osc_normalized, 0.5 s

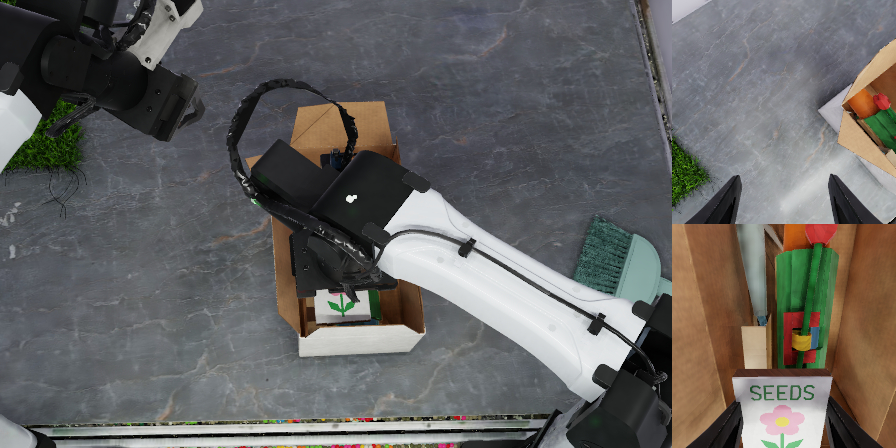R 212 -48 139, 8 0 -100, 8 -100 1, 61. L 384 137 235, 36 -33 -87, -57 -82 7, 66. Camera 0 -2 850, 36 -6 -93, -2 -100 5

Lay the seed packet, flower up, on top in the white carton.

[-0.024, 0.005, -0.109, 0.001, 0.001, 0.000, -0.18, 0.000, 0.000, 0.000, 0.000, 0.000, 0.000, -0.40]
